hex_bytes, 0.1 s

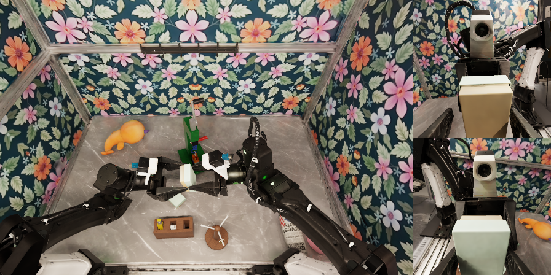R -41 559 319, -99 14 -2, -4 -11 99, 52. L -70 564 323, 98 -18 -2, 0 14 -99, 66. Camera 885, -1 77 64, 100 1 0

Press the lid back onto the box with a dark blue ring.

7FC8018017FB7FB7F877280D80D7B57FA8038064AD
